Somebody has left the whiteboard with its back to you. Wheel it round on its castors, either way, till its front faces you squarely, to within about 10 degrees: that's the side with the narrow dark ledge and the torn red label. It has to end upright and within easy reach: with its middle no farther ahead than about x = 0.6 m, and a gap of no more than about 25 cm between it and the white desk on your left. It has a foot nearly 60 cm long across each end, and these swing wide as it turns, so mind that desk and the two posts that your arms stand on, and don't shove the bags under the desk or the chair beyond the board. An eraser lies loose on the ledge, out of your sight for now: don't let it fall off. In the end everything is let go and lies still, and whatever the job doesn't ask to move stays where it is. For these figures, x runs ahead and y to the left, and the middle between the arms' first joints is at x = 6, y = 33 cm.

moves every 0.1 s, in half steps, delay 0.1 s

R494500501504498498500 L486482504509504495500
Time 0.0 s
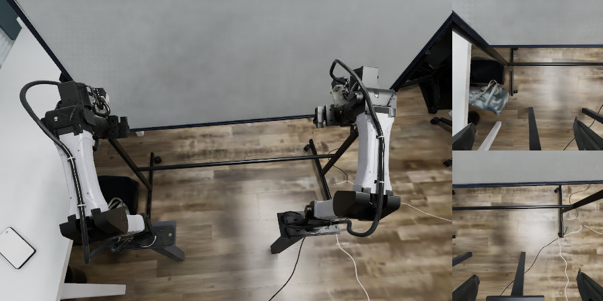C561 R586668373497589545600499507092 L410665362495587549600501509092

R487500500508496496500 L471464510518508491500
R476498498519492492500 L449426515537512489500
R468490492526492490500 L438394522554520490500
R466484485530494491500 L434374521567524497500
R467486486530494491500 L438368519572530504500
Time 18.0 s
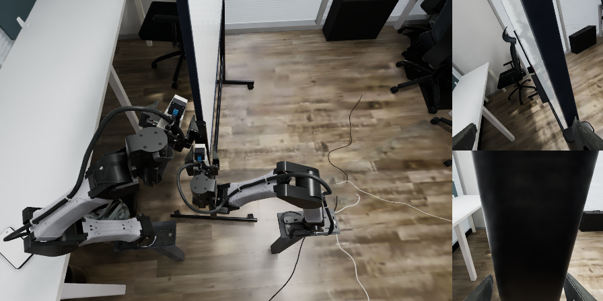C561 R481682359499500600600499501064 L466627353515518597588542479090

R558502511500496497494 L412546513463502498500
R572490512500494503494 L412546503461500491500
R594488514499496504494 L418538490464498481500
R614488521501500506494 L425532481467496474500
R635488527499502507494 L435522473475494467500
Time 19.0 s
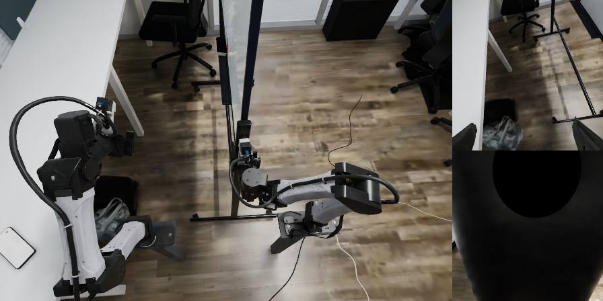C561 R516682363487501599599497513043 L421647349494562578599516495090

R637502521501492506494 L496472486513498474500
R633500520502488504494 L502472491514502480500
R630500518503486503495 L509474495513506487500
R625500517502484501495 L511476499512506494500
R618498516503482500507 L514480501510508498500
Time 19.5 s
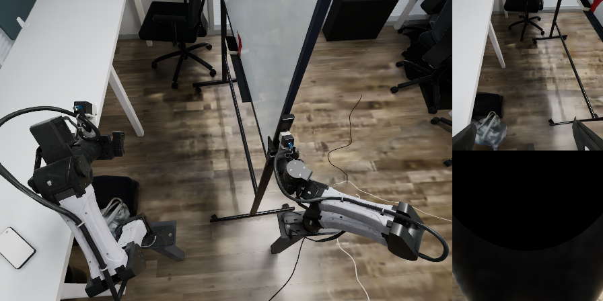C561 R547683369484502599599499516039 L417646346497561579600501503090

R614498515504480501500 L511480499508506499500
R609496511506476502500 L510482500508504499500
R597496507506470502500 L507482501507504501500
R584496501504462501500 L506482499507504501500
R576498502503458500500 L506482499507502501500
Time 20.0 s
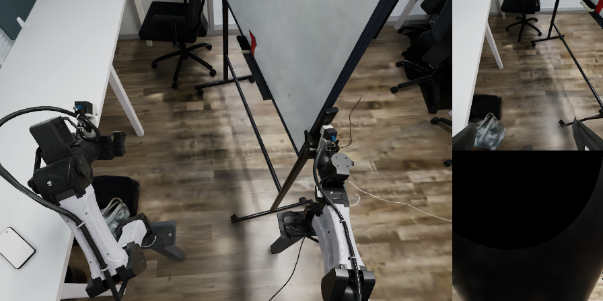C561 R580682375487501599599500513040 L417646346499561579600500502090

R574500501501458498500 L506482499507502501500
R574498501500458500500 L506482499507502501500
R578498499499460502500 L504482501507502501500
R582498500499462502500 L504482501507502501500
R588502497499464502500 L506482499507502501500
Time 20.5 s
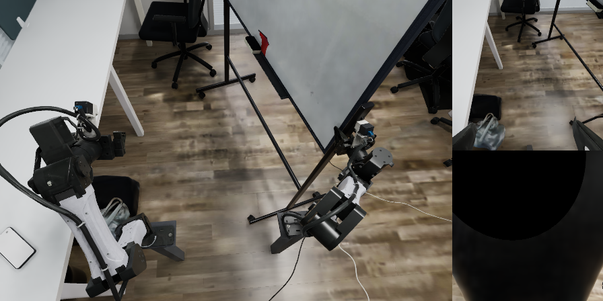C561 R607682379477500597597500523040 L418646346499561579600500502090

R593502496499466502500 L506482499507502501500
R602500492499478502500 L503482500507502501500
R610500491499490502500 L503482500507502501500
R618500491500500503500 L506482499507502501500
R631500491502508501500 L506482499507502501500
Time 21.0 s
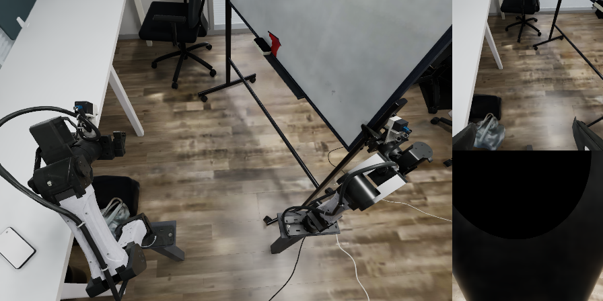C561 R631682381466500594594500534039 L418646346499561579600500501090

R646500492500514503500 L506482499507502501500
R657500491497522503500 L506482499507502501500
R659500488497526503500 L506482499507502501500
R659500485500528500500 L503484500507502501500
R646500482500528500500 L503486500507502501500
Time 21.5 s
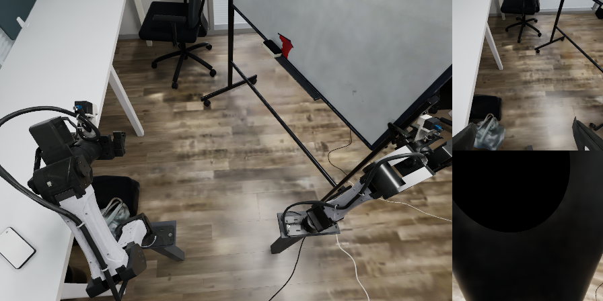C561 R656682383466500594594500534040 L418646346499561580600500501090

R636502482497526503500 L506486499507502501500
R619502481498524506500 L504486501507502501500
R608502482499524502500 L503488503
R590502481499522502500 L503488503
R579502482497520503500 L503488503
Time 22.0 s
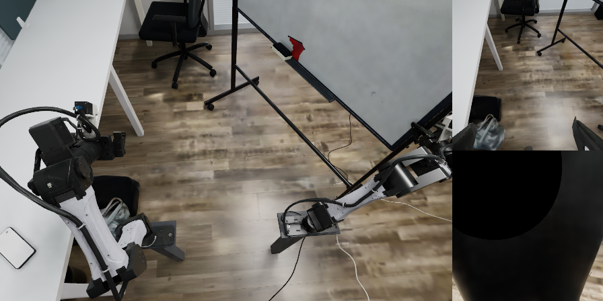C561 R676682383472499596596500528040 L418645345499560580600500501090

R566502482497520503500 L503488503
R558502480499518502500 L503488503
R548504479499518502500 L503488503
R542504480499518502500 L503488503
R538504479499518502500 L503490503
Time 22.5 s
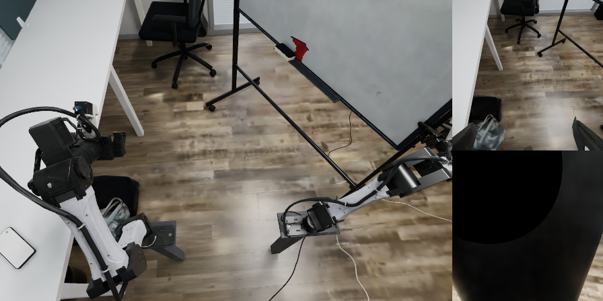C561 R682682383473500596596500527040 L418645345499560580600500501090

R538504479499518502500 L502492501
R538504479499518502500 L500496500
R538504479499518502500 L500496500
R538504479499518502500 L499496502
R538504479499518502500
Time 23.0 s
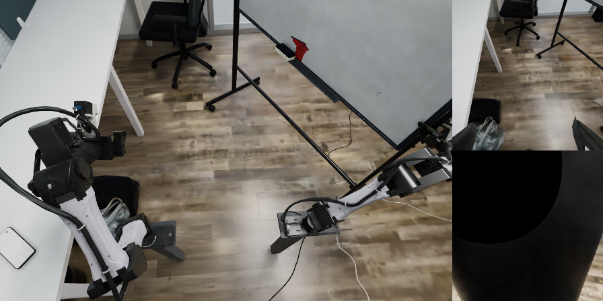C561 R682682383473500596596500527040 L418644346500558581600500500090

R538504479499518502500
R538504479499518502500
R535504479499518502500
R534504481499516502500
R529504483499514504500
R524504486499512504500
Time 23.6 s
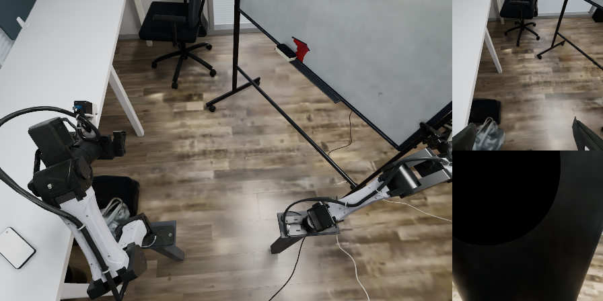C561 R683682382476500597597499524040 L418644346500558581600500500090

R520504488499510504500
R516504490498510506500
R516504490498510506500
R516504490499508504500
R515504491499508504500
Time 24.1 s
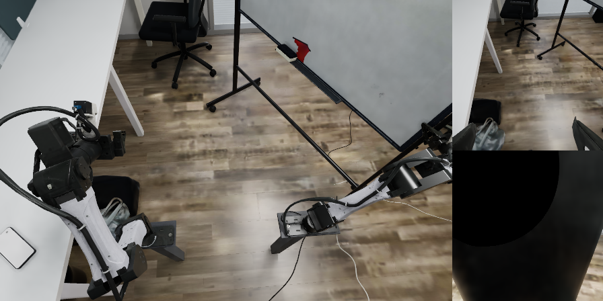C561 R684682382477499597597499523039 L418644346500558582600500500090

R515504491498508506500
R513504490498508506500
R513504490499508504500
R513504490499508504500
R512504492498508506500
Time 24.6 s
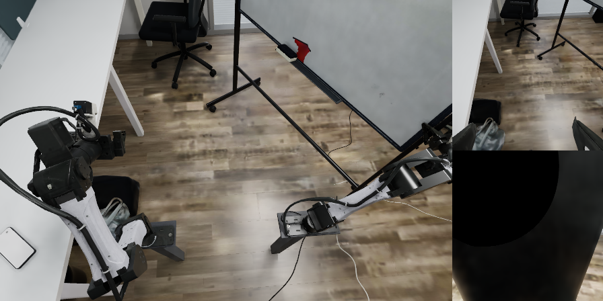C561 R685682382477499597597499523039 L418644346500558582600500500090

R510504490498508506500
R510504490499508504500
R510504490499508504500
R510504490498508506500
R510504490498508506500
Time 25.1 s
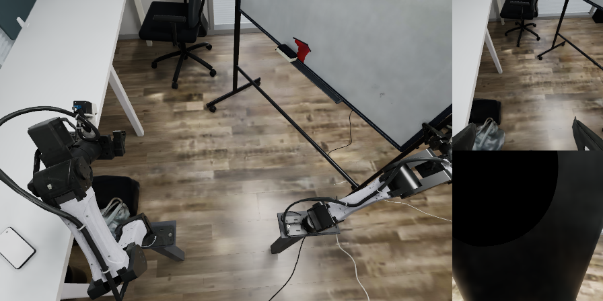C561 R685682382477499597597499523039 L418644346500558582600500500090

R510504490499508504500
R508504491499508504500
R508504491498508506500
R508504491498508506500
R508504491499508504500
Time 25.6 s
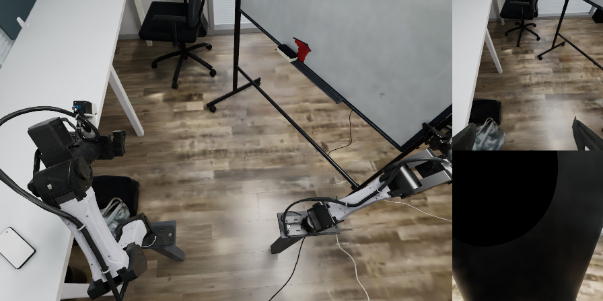C561 R685682382478499597597499522039 L418644346500558582600500500090

R504502495499504502540
R500500500499500502540
R493500484500498500532
R483494471500494497513
R479500444497500500506
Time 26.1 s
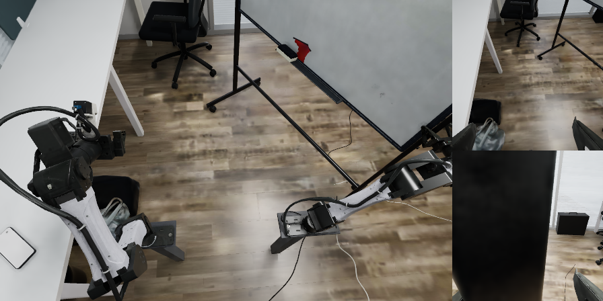C561 R690683379485500599599501515088 L418644346500558582600500500090

R471498425496506499500
R441484421495510483500
R418470426495512468500
R385470451493512451500
R365484473492514447500
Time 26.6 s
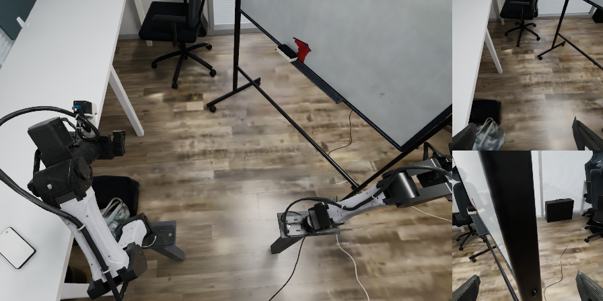C561 R687687361502507600600507498090 L418644346500558582600500500091

R352502511490510448464
R350516538488506454464
R357532575487498456483
R360540600484492453500
R368548612483492451500
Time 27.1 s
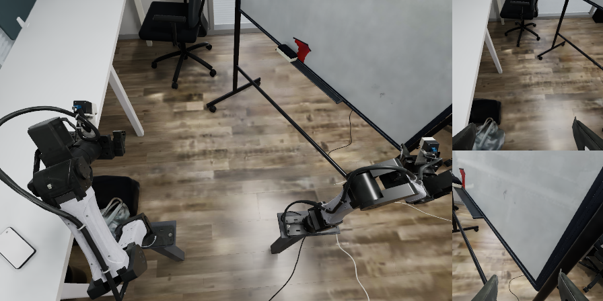C561 R663688364516512598594469488055 L418644346500558582600500500091

R374550614482494446500
R378552615482498446500
R384554612481500444500
R394556612483502445500
R404562612483502448500
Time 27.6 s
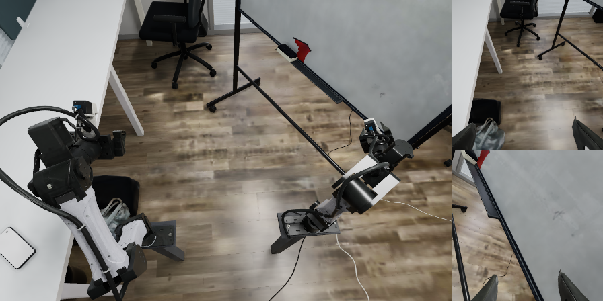C561 R640695390518514597575434495055 L418644346500558582600500500091

R417580615481504454500
R424586616481504456500
R430572624487502456500
R434554632492500452500
R430552634492500452500
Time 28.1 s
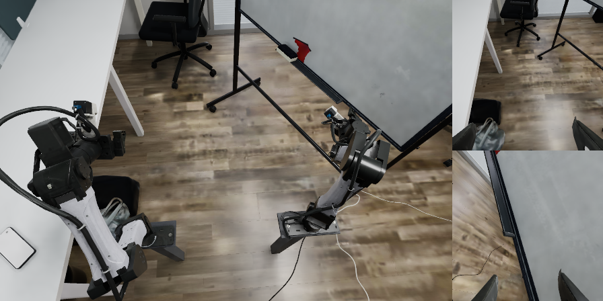C561 R626708416524514596551414499055 L418644346500558582600500500091

R426554633492498452500
R424552629492496452500
R423550623492494452500
R426544610493494455500
R426540600493492461500
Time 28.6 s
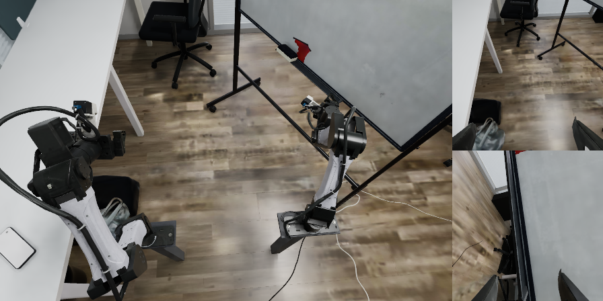C561 R617719444531508595523403501055 L418644346500558582600500500091

R432532581492490468500
R433530569493490474500
R440522542493488484500
R445518523493486492500
R450514511494486495500
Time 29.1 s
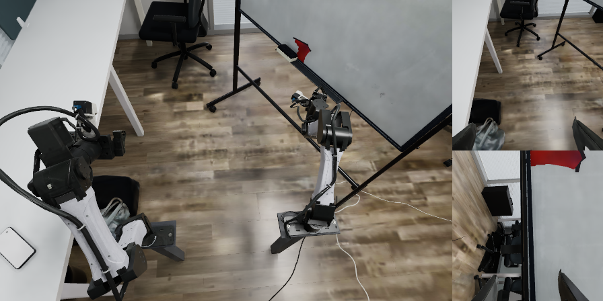C561 R613723458534504594506400502055 L418644346500558582600500500091

R451512509496486499500
R450514508496484499500
R448516510496484499500
R448516510496484499500
R448516510496484499500
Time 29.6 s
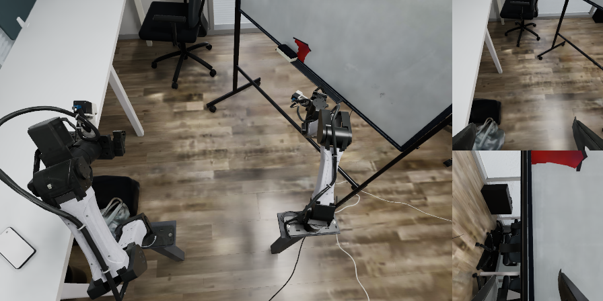C561 R613723458535504594504400502055 L418644346500558582600500500091

R448514510496482499500
R446512510497482500500
R446512510496482502500
R448512510496482502500
R448512510497482500500
R446512510497482500500
R446512510496482502500
R447512511496482502500
R446512510497482500500
R446512510497482500500
R446512510496482502500
R447512508496482502500
R446512510496482502500
R446512510496482502500
R446512510497482500500
R447510508497482500500
R447512508496482502500
R444514537496480499489
R441514563497476497489
R440516577498474496495
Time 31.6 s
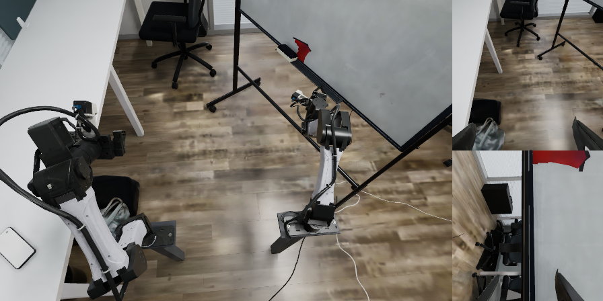C561 R614723460535504594504400502047 L418644346500558582600500500091

R434520578497472495500
R431520573495470496500
R429516566495470496500
R427514554497472497500
R428514547497474497500
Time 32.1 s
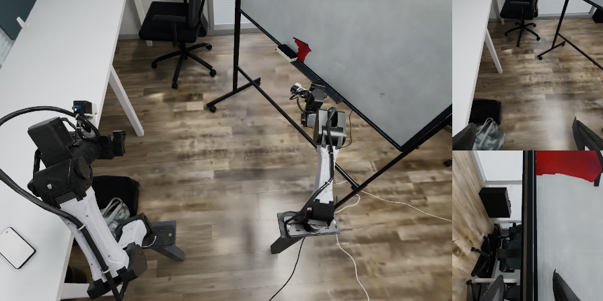C561 R614724474532502595501400502045 L418644346500558582600500500091

R430518536497474497485
R433520525496476499485
R435520517496476499477
R436520515494478501483
R439518515494478501478
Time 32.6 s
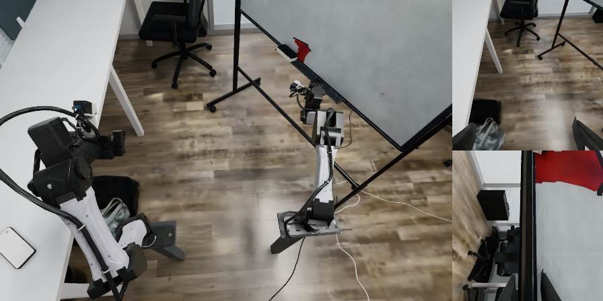C561 R614724478530501595500400501018 L418644346500558582600500500091

R440518513494478501486
R423514515497468497492
R408514515497458495492
R392514513497446495492
R373514510497434495492
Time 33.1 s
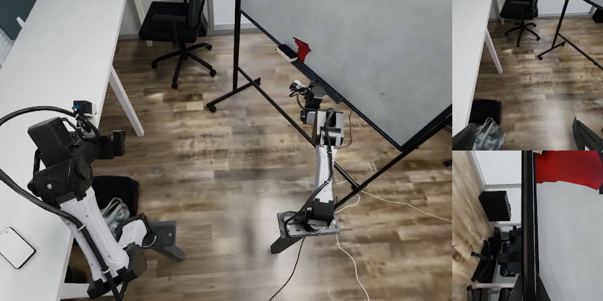C561 R614725478530502595503400501008 L418644346500558582600500500091

R355514504495424493492
R338514497495414493492
R321514486495406493492
R300514477495392493492
R294514472495390493492
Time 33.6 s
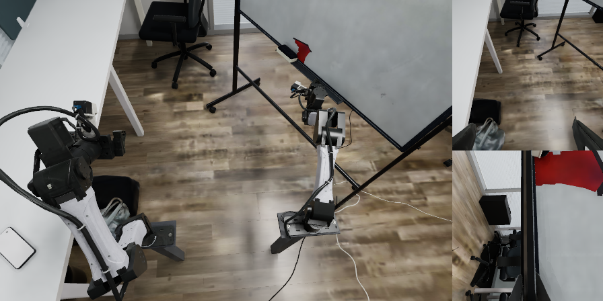C561 R614725477526502597503400501008 L418644346500558582600500500091

R285514467497388495492
R274514458497386495492
R263514449497382495492
R256514439497380495492
R251512426495376496492
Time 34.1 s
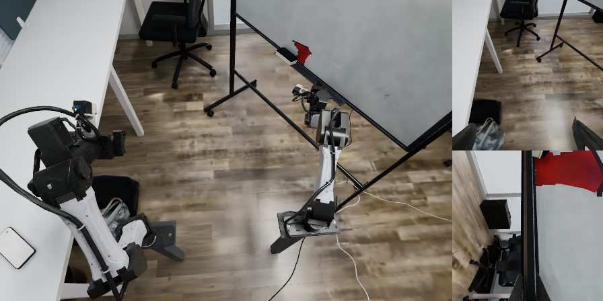C561 R614724474521502598503400501008 L418644346500558582600500500091

R242512412495370496492
R236512397495364496492
R229512380495360496492
R223512362495354496492
R215512346495348496492
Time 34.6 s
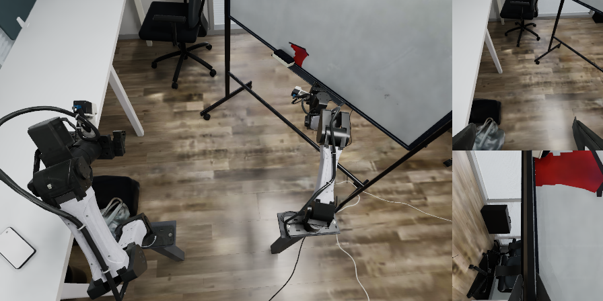C561 R612724472516501599503400501008 L418644346500558582600500500091

R208510330497342497492
R203510313497338497492
R196510297497332497492
R190510279497326497492
R184510264497322497492
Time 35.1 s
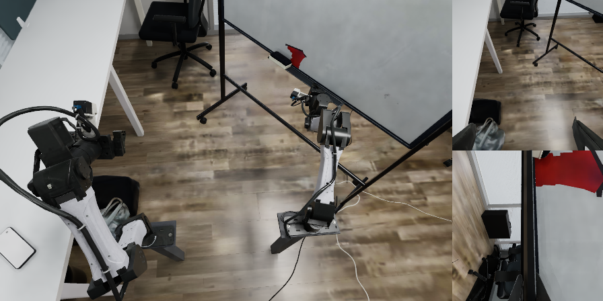C561 R609724469512501599502400501008 L418644346500558582600500500091

R178508246497316497492
R171508230497310497492
R175508234497312497492
R180508237497314497492
R174508220497308497492
